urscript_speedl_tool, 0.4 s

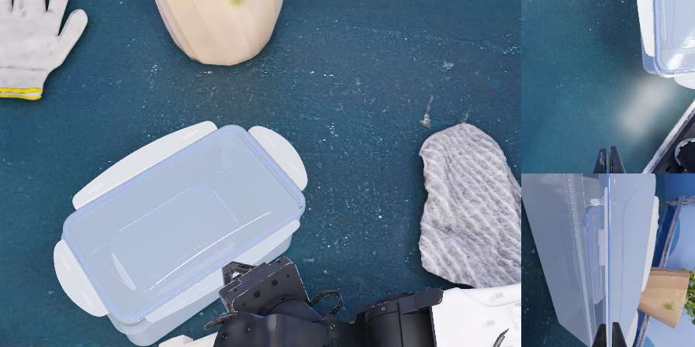R -23 615 242, -47 53 70, -31 -85 43, 1. L -306 549 340, 29 94 17, 50 0 -87, 0. Camera 731, 0 86 50, 100 0 0

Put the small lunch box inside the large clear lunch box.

speedl(in_tool([0.000, -0.021, 0.008, -0.01, 0.02, -0.01]), a=5) # right
rq_move(255) # right
speedl(in_tool([0.000, 0.000, 0.000, 0.00, 0.00, 0.00]), a=5) # left
rq_move(255) # left
